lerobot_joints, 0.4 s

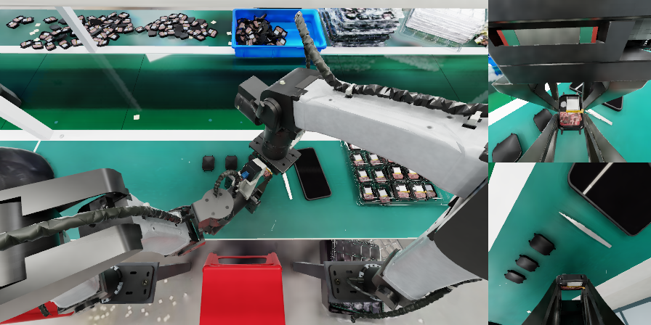R joints 41 110 87 -68 -1 86, 265 -72 94, -3 0 -100, -70 -71 2, 36. L joints -62 114 29 72 -17 -3, 247 -55 82, 69 -69 -21, -71 -71 -1, 36. Camera 57 -2 562, 42 -1 -91, 0 -100 1
{"right_j1.pos": 41.4, "right_j2.pos": 110.4, "right_j3.pos": 86.7, "right_j4.pos": -67.5, "right_j5.pos": -0.8, "right_j6.pos": 86.2, "right_grip.pos": 39, "left_j1.pos": -62.3, "left_j2.pos": 113.6, "left_j3.pos": 29.1, "left_j4.pos": 71.7, "left_j5.pos": -16.8, "left_j6.pos": -3.5, "left_grip.pos": 39}

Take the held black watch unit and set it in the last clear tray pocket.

{"right_j1.pos": 41.4, "right_j2.pos": 110.2, "right_j3.pos": 86.8, "right_j4.pos": -67.8, "right_j5.pos": -0.8, "right_j6.pos": 86.1, "right_grip.pos": 0, "left_j1.pos": -62.8, "left_j2.pos": 113.4, "left_j3.pos": 27.1, "left_j4.pos": 73.6, "left_j5.pos": -17.3, "left_j6.pos": -3.6, "left_grip.pos": 59}
